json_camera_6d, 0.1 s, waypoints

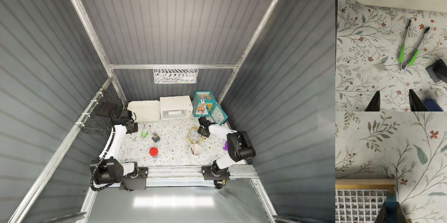R 331 206 918, 20 37 91, 85 40 -35, 12. L -276 150 794, -5 34 94, 98 -14 11, 36. Camera 882, -1 -63 -77
{"right": {"position": [0.331, 0.206, 0.918], "rotation": [0.495, -0.836, 0.236, 0.846, 0.402, -0.349], "gripper": 0.012}, "left": {"position": [-0.276, 0.150, 0.794], "rotation": [-0.169, -0.929, 0.328, 0.984, -0.141, 0.107], "gripper": 0.036}}

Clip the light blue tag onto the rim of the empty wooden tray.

{"right": {"position": [0.331, 0.206, 0.918], "rotation": [0.494, -0.838, 0.230, 0.846, 0.404, -0.347], "gripper": 0.030}, "left": {"position": [-0.276, 0.150, 0.794], "rotation": [-0.170, -0.927, 0.335, 0.984, -0.142, 0.104], "gripper": 0.035}}
